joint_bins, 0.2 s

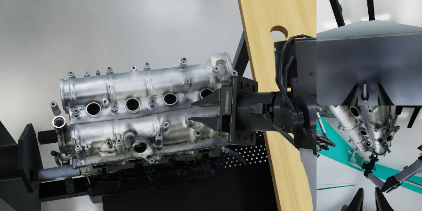R joints 6 85 109 -82 -44 103, 289 -78 364, 28 74 -61, -93 7 -35, 19. L joints 35 129 117 -78 1 -57, 360 483 84, 0 -1 -100, 100 3 0, 28. Camera 0 2 987, 44 -2 -90, -1 -100 1

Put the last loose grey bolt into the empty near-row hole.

128 128 128 128 128 128 56 128 129 129 127 128 128 79
